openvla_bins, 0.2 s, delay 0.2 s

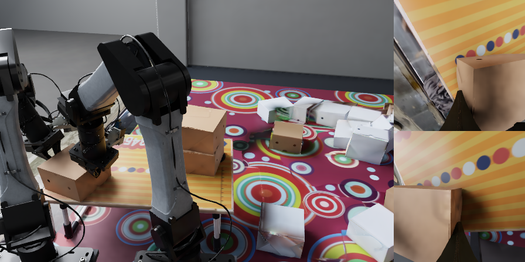R -259 110 864, -13 70 70, 90 38 -22, 0. L -384 85 923, 34 81 48, 84 -3 -55, 0. Camera 579, 0 -86 -50

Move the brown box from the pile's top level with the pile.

131 115 145 129 118 124 0 128 117 142 130 118 123 0
